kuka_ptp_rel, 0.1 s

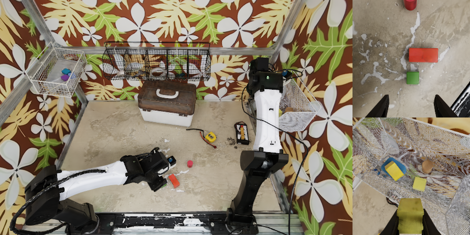R joints -7 113 142 -88 38 44, 404 -451 364, 31 -65 -69, -89 -46 3, 29. L joints -62 87 57 -38 -3 -4, 172 14 99, 22 -29 -93, -83 -55 -2, 57. Camera -108 -60 898, 62 0 -78, 0 -100 0

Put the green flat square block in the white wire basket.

R: PTP_REL {A1 -0.09, A2 0.22, A3 0.22, A4 -0.22, A5 0.25, A6 0.26}
R: GRIP(0.0)
L: PTP_REL {A1 0.00, A2 0.36, A3 -0.44, A4 0.67, A5 -0.04, A6 0.02}
L: GRIP(57.8)
